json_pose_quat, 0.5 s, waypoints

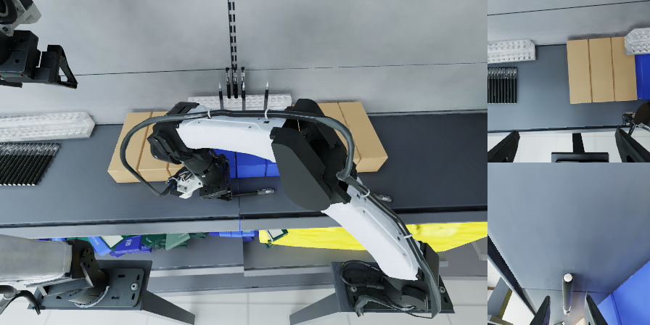R 220 43 19, 4 -34 -94, 99 12 1, 31. L 276 354 303, 46 1 -89, -1 -100 -2, 92. Camera -84 0 557, 59 0 -80, 1 -100 0
{"right": {"position": [0.220, 0.043, 0.019], "rotation": [0.131, 0.655, 0.736, -0.113], "gripper": 0.031}, "left": {"position": [0.276, 0.354, 0.303], "rotation": [0.007, -0.972, 0.007, -0.237], "gripper": 0.092}}

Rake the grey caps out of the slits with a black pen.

{"right": {"position": [0.218, 0.037, -0.006], "rotation": [0.131, 0.657, 0.734, -0.117], "gripper": 0.030}}
